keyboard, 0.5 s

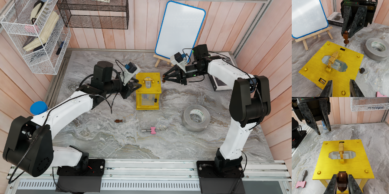R 108 634 520, -95 30 -5, -3 7 100, 14. L -21 622 468, 79 42 45, 50 0 -87, 25. Camera 839, 2 84 54, 100 -2 0

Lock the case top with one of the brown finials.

R> a12 f7 s1 x14 L> a1 f1
